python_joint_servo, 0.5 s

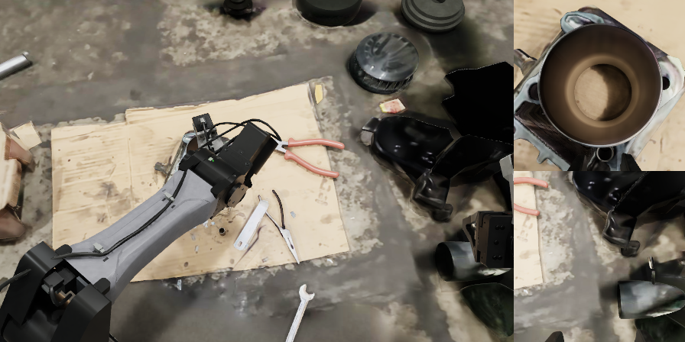R joints -34 71 83 -77 -19 -35, 249 -329 266, 51 6 -86, 9 -100 -2, 49. L joints -33 99 73 -47 -26 -53, 361 94 112, 47 24 -85, 43 -90 -2, 25. Camera 60 -12 821, 40 3 -91, 8 -100 0
right.servo_j([-0.600, 1.238, 1.452, -1.345, -0.332, -0.610])
right.gripper.move(0.049)
left.servo_j([-0.568, 1.734, 1.283, -0.812, -0.457, -0.933])
left.gripper.move(0.025)

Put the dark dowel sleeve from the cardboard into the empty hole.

right.gripper.move(0.050)
left.servo_j([-0.629, 1.388, 0.959, -0.648, -0.337, -0.556])
left.gripper.move(0.031)
